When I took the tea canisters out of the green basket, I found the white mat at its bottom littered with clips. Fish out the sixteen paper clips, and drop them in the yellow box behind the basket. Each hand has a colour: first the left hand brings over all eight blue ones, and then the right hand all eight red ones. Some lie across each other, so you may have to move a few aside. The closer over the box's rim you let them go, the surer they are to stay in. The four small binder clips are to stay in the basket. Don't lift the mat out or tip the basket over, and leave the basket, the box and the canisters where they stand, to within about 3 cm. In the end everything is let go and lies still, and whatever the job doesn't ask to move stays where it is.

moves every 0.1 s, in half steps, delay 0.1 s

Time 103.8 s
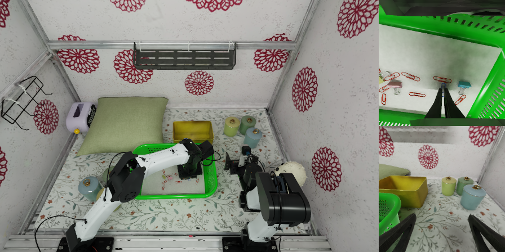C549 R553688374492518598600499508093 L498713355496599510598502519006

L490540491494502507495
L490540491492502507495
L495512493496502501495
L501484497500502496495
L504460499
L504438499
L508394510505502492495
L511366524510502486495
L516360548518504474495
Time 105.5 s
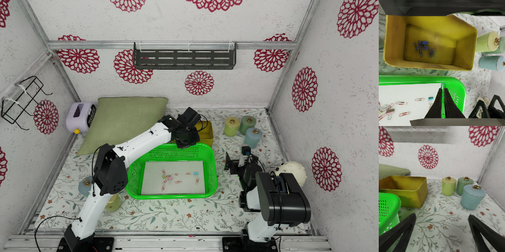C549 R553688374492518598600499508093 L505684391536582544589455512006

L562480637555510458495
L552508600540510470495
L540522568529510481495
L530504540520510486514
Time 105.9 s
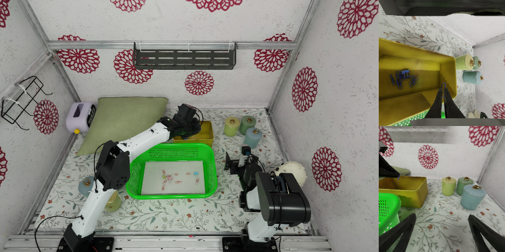C549 R553688374492518598600499508093 L510687407546568557582443503006

L523478528519508487513
L519468523516508486510
L516472520513508489500
L514478516511508489500
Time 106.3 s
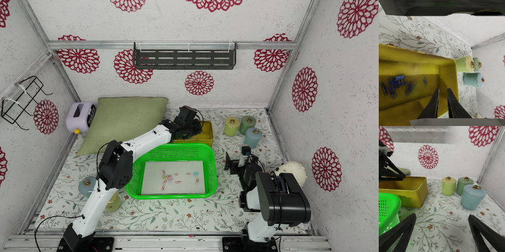C549 R553688374492518598600499508093 L512686409548565559580441500017

L512480515510506492500
L511482513510506492500
L508488510506504493500
L507492506505502496500
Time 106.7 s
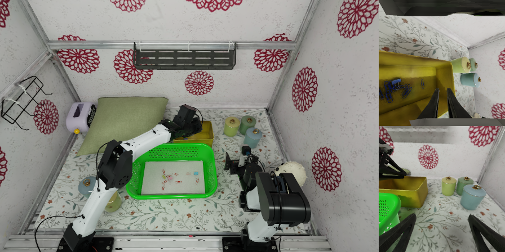C549 R553688374492518598600499508093 L513684410551561560578438496017

hold
L502504499
L499506498
L499508498
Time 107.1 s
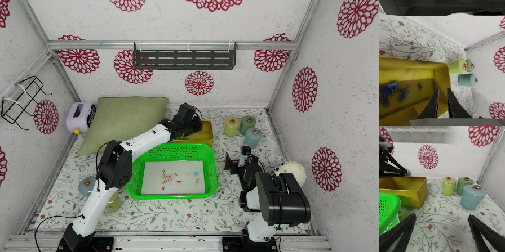C549 R553688374492518598600499508093 L513683411553559561578437494017

L499508496
L499508498
L499508498
L499504498
hold
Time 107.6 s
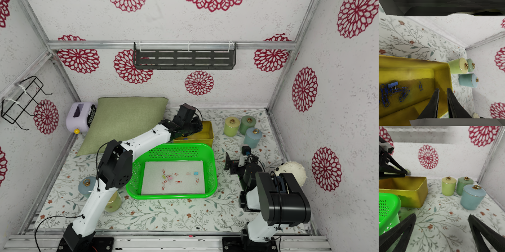C549 R553688374492518598600499508093 L513684411552560561578438495017

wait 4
L490488497
L481478494499496503500
L455446487498492507500
L431408481500488511500
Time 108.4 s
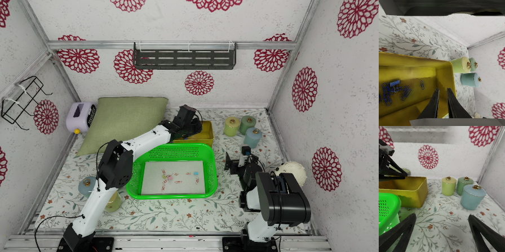C549 R553688374492518598600499508093 L512687410550563559580440497017

R498498507499498496460 L391372477503484514540
R497496514496496495460 L362342479506482515540
R490486531491488486464 L333354488506482517534
R485474546486482480485 L320386497504482518513
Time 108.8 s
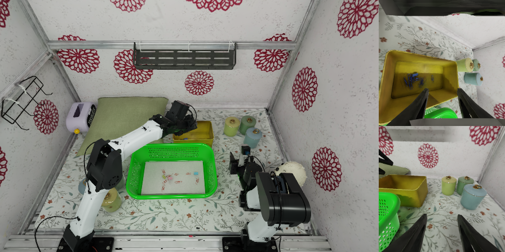C549 R553687376491520598600498509048 L496672407542567562584445503062

R479456546481474471492 L312430489500484522508
R475456537472470466500 L314458482494486524500
R470454511465464464500 L324462468493488522500
R469454490461462463500 L329452459495490521500
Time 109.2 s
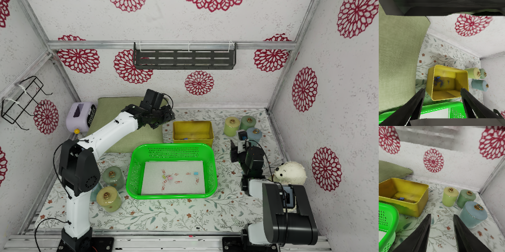C549 R550672385483523596596483521040 L467667408528573563588455514069

R452460481456452461500 L334446445496490518500
R438462483452444458500 L337444435496492517500
R406490512448428453500 L340454421495492515500
R385518535446416448500 L346464413493492515500
